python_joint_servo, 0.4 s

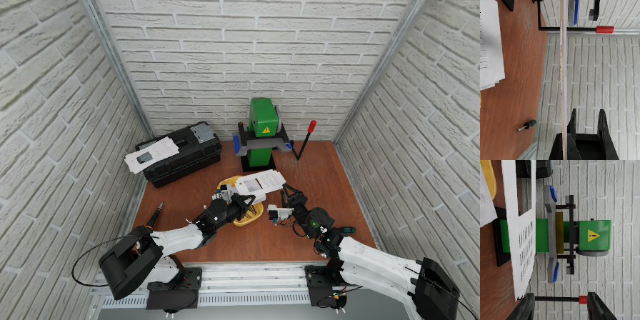R joints 47 51 16 32 23 -87, 270 -118 227, 92 39 -7, 7 -1 100, 45. L joints -47 76 24 44 6 -90, 254 6 194, 59 -80 -15, 11 -11 99, 2. Camera -105 83 900, 62 -3 -79, -2 -100 3
right.servo_j([0.820, 0.886, 0.283, 0.556, 0.406, -1.516])
right.gripper.move(0.045)
left.servo_j([-0.826, 1.325, 0.411, 0.769, 0.112, -1.568])
left.gripper.move(0.002)

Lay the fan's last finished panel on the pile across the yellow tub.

right.servo_j([0.790, 0.967, 0.260, 0.725, 0.374, -1.578])
right.gripper.move(0.046)
left.servo_j([-0.863, 1.381, 0.457, 0.932, 0.032, -1.564])
left.gripper.move(0.000)
